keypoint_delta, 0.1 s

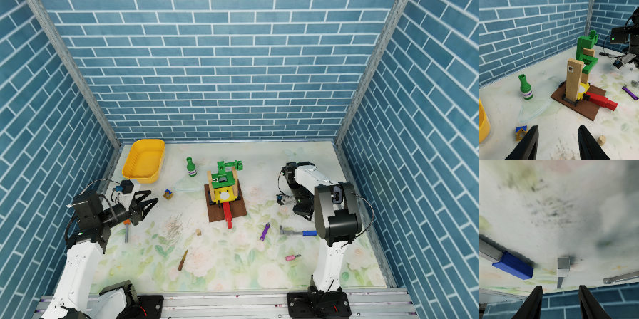R 280 862 434, 43 89 -18, 41 -1 91, 38. L -295 688 408, 67 27 69, 72 -1 -69, 41. Camera 914, 0 77 64, 100 0 0

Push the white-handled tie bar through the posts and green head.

R500500499504499502500500494 L500500500503500497497501503
